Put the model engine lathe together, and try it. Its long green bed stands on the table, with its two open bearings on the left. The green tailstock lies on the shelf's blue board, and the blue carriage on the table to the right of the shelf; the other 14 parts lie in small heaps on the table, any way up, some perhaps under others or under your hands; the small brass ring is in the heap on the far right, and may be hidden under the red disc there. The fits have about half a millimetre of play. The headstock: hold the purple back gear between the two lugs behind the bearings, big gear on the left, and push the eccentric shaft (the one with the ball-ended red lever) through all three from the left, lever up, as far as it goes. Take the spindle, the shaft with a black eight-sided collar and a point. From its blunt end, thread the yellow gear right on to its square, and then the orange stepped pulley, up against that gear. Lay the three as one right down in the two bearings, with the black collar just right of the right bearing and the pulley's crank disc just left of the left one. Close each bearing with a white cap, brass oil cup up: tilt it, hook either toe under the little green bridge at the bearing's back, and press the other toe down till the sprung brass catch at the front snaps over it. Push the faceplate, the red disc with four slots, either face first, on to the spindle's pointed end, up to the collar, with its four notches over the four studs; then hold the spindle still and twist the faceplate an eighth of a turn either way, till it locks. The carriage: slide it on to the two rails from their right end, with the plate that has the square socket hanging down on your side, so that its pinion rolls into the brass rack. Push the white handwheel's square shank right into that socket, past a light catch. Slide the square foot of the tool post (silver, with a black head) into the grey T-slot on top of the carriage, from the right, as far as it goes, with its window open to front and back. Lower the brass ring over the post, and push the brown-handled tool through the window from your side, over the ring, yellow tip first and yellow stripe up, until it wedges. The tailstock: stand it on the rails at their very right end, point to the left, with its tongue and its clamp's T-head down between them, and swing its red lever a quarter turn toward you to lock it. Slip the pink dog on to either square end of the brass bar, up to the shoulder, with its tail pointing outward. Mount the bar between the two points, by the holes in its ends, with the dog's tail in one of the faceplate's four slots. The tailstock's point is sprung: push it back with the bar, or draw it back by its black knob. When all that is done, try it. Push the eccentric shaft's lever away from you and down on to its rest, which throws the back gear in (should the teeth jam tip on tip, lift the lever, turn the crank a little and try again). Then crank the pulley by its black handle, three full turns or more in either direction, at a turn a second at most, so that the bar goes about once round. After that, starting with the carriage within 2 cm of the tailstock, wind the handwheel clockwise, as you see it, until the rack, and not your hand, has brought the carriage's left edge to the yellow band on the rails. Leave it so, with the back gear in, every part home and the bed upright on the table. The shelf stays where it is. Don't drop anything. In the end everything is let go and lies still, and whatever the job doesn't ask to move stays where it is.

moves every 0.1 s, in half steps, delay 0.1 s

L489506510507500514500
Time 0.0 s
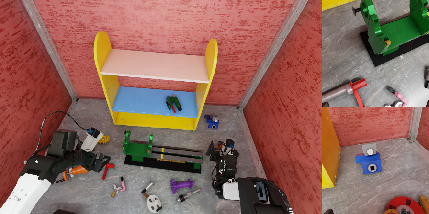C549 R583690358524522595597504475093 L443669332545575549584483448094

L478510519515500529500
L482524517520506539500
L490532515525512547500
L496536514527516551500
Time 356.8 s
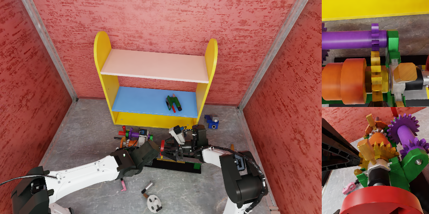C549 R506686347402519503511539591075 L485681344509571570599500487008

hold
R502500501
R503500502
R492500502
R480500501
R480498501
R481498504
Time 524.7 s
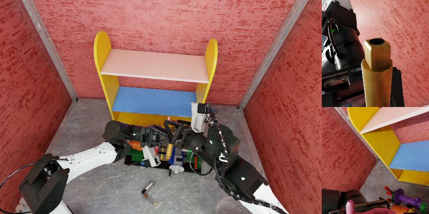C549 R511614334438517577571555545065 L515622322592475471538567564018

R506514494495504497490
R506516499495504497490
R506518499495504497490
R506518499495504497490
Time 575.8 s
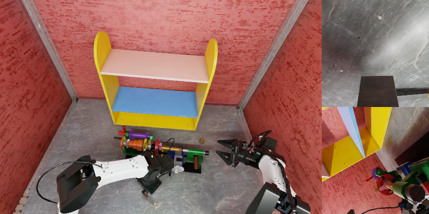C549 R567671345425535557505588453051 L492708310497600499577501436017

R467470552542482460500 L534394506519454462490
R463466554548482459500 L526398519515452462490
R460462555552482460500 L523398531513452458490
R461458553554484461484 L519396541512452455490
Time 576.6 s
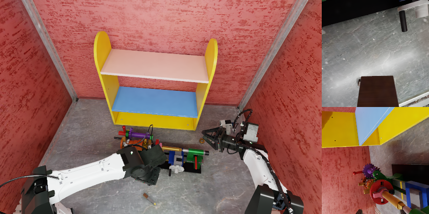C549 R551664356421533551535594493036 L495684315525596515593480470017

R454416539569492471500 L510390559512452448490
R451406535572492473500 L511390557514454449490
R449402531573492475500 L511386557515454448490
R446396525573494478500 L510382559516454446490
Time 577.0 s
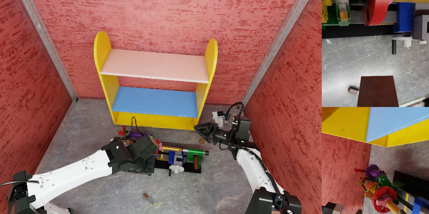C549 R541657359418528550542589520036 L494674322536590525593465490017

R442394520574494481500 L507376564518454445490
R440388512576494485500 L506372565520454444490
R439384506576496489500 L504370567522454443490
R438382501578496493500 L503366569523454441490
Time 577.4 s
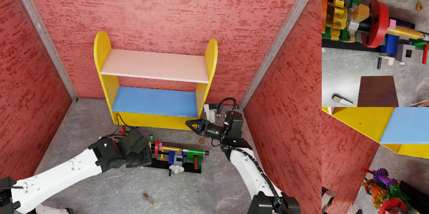C549 R530648360414519548543578546036 L493664328544582536586450507017

R437380495578498498500 L501362569524454440490
R436382485578498500500 L498360570524454440490
R436386478576500504500 L495358571527454439490
R438392470575500510500 L492354568528454437490
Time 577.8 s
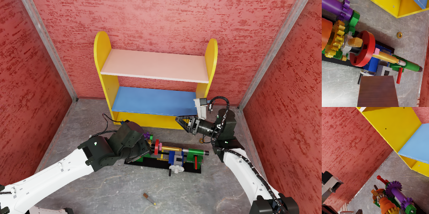C549 R517637357410506544538560570036 L491655336549571550574435521017

R440398464574502514500 L489350569531454437490
R447408461571504519500 L483348567531456437490
R452412460568508524500 L481350564531458437490
R475426472554510523500 L483368549529468447490
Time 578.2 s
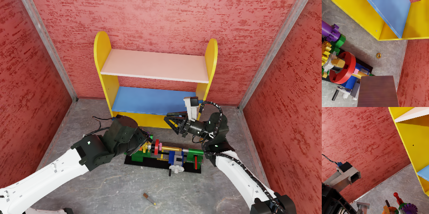C549 R505628351407491535529540587036 L489645344549559565556422529017

R482454484538510519500 L486374541527472451490
R485480493521510516500 L486382534526476455490
R480502494511508512500 L484388532525478457490
R481508497505508510500 L484390528524480459490
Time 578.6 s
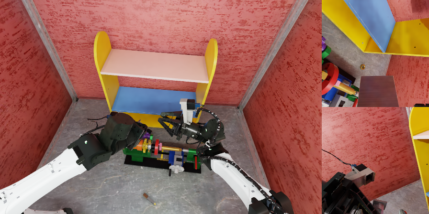C549 R500625347407482531525530592036 L488640348548550572544415530017

R487504501505510510500 L485394524524482463490
R493498503505510510500 L487400520523484465490
R500494504506512509500 L485400519523486467490
R505490508506512509500 L484400521523486467490
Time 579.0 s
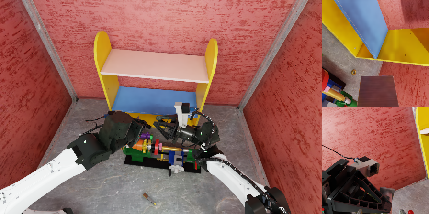C549 R497627345406482529523530593036 L487637350546546576537412531017

R506488509506514509500 L483400522523486467490
R508488510505514510500 L483398522523486467490
R508490510503514509500 L485400519522488469490
R506490509503512509500 L489404514521492471490
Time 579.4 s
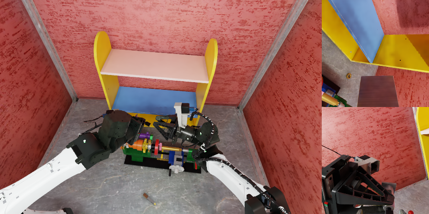C549 R497627345406481530523529593036 L486636352544544578533411532017

R506490509503512507500 L491406511523494472490
R507488507503508507500 L494406510522494474490
R506492506501506506500 L494406510522494474490
R503496502 L492408509521494475490
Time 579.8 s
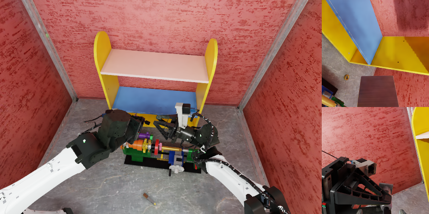C549 R498626346408478533527528592036 L486635352544543579531410531017

L493416507520496477490
L495434504516498482490
L499460502510498488490
L503484502505500496490
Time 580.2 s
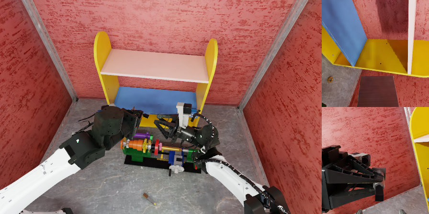C549 R498626347409477534527528592036 L485624353546531583521405524017

L505502503
L503506502
L504508500
L504508500
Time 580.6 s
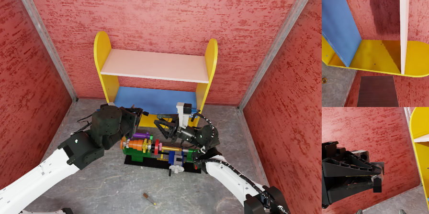C549 R498626347409477534527528592036 L485623354546530583520405523017

L504508500
L504508500
L503508502
L502506501
L503506499
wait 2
R485496505498498496500
R475492510
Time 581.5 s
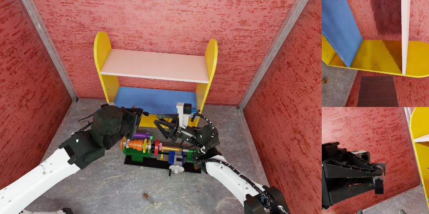C549 R498626347409477534527529592036 L485624354546530583521405523017

R476490511
R477478514
R480474516
R483472515507504500500
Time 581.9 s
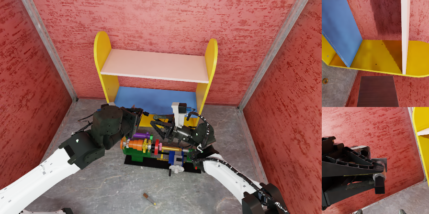C549 R494627347407480532525531592036 L485624354546530583521405523017

R485474516507506500500
R488474519504506500500
R486472517506506502500
R488472516506506502500
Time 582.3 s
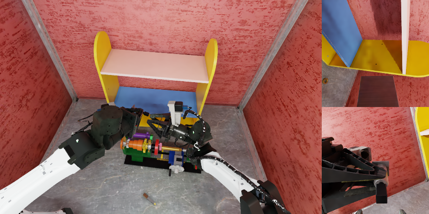C549 R491627348407481531524531592036 L485624354546530583521405523017

R490474515506506502500
R490472515506506502500
R494472513506506502500
R497474512506506502500
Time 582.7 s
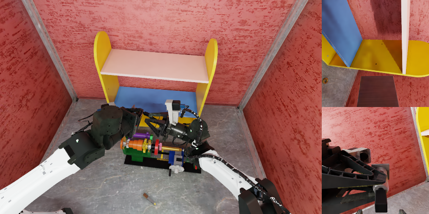C549 R489626349407481531524531592036 L485624354546530583521405523017

R501476510506506502500
R501474510508506503500
R501474510507506504500
R501474510507506504500
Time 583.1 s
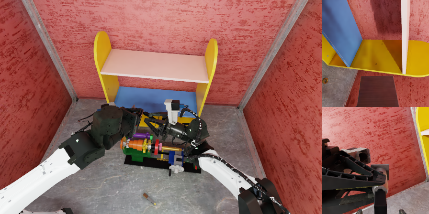C549 R489626349407481532525531592036 L485624354546530583521405523017

R502478508505506503500
R502484504504504500500
R501492503
hold
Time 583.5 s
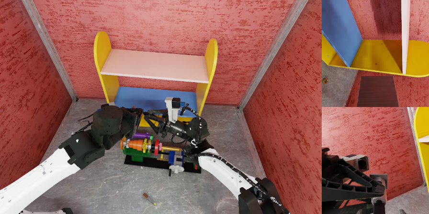C549 R489624350408480533527529592036 L485624354546531583521405523017

hold
hold
R501500498500498500464
R501498498500498500464
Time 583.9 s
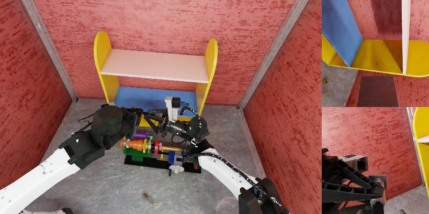C549 R489624350408480534527529592015 L485624354546531583521405523017

R501498498500500500486
R503498499499500502491
R503498499499500502491
R503498499499500502491
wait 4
L500500500500500500520
L500500500500500500520
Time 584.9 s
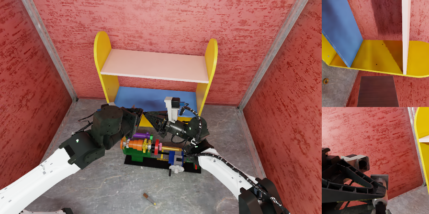C549 R489624350408480533527529592010 L485624354546531583521405523019

L500500500500500500517
hold
hold
hold
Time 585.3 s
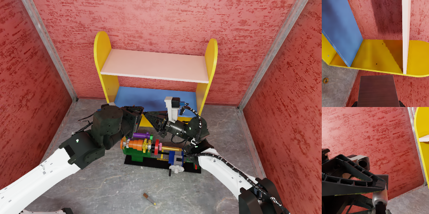C549 R489624350408480533526530592010 L485624354546531583521405523036

hold
hold
hold
hold
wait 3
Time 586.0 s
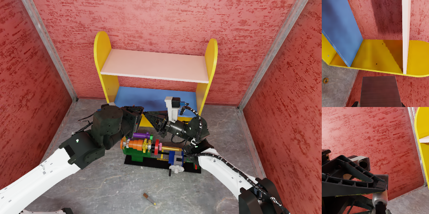C549 R489623350408479533526530592010 L485624354546531583521405523036

hold
R501530513488506492491 L490504489496498502500
R504558524475510484491 L481510481494496506500
R515568521466516476491 L479484465503498499500
R526568512461520472490 L481452452512502489500
R527548503467516477491 L487448458513502487500
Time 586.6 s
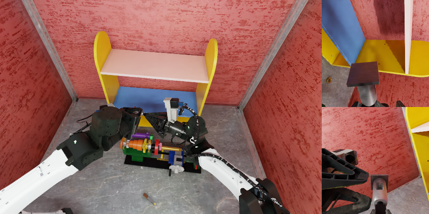C549 R490630352409490540534537586010 L483623350547531583521405523036

R530542498470516476491 L484486459508502491500
R532550499471516474490 L485532460501502498500
R533554497470516473490 L488564456496502502500
R538548493470516473490 L506562457494504501500
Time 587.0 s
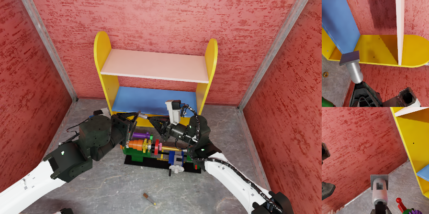C549 R494634351412504547544543579011 L481626342550529582522405521036

R539546487470516473490 L526552460497506498500
R540540485470516476490 L537546464498508496500
R541534481472516477490 L544550469498508496500
R542526479474516478490 L547550475497506493500
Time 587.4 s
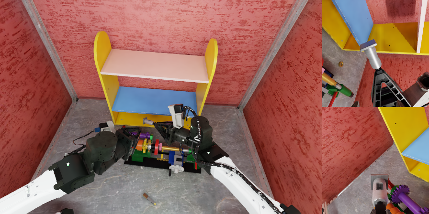C549 R500641349418521553556547568011 L486636335554534577527406523036

R543522478474516478490 L551548476498508492500
R531510484482510484490 L539534487500504493500
R532510483481510485490 L539542487499504494500
R534512481481510485490 L540546483499504494500
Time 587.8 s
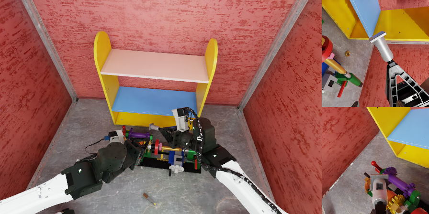C549 R505645346425534556565548558011 L492644331558535573528407522036

R540512475478512483490 L546562477495508497500
R533504478483510486490 L537554483497506498500
R534504477483510486490 L540550483496506495500
R535510475481512485490 L543550478497508493500
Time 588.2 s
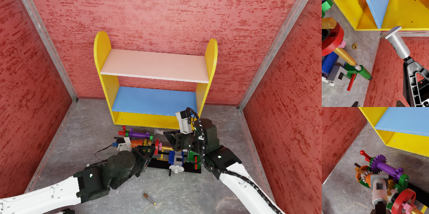C549 R510648343431545557573548549011 L498654328561538570531408523036

R540514471478514483490 L552560471495512492500
R531506477483510486490 L540548478497508493500
R532506476481510488490 L543546480497510493500
R533508474478512486490 L549544479497512491500
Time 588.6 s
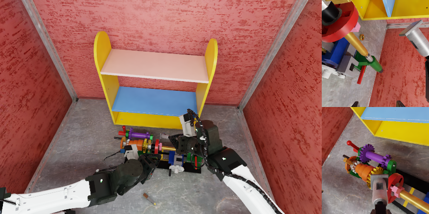C549 R515651340439555557579546541011 L504664324564540565534409523036

R539512468476514485490 L557558475497514491500
R531506475481510488490 L546548477497512493500
R530508472479510489490 L533552478496508500500
R532510473477510488490 L524552482493506503500
